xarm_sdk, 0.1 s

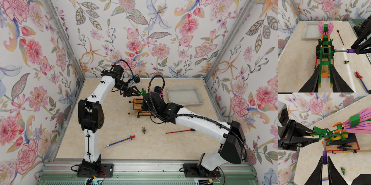R 324 17 234, 75 33 -58, -2 -86 -50, 10. L 404 63 218, -2 -82 -58, -100 1 2, 25. Camera -137 60 876, 64 -1 -77, 0 -100 1
right.set_servo_cartesian([323.9, 16.6, 233.7, -139.0, -39.7, -30.1])
right.set_gripper_position(91)
left.set_servo_cartesian([404.5, 62.8, 218.4, 178.5, -54.6, -89.3])
left.set_gripper_position(233)

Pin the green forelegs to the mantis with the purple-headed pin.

right.set_servo_cartesian([324.1, 16.8, 233.5, -139.0, -39.8, -30.1])
right.set_gripper_position(0)
left.set_servo_cartesian([403.3, 56.9, 215.9, 179.1, -54.6, -89.7])
left.set_gripper_position(129)
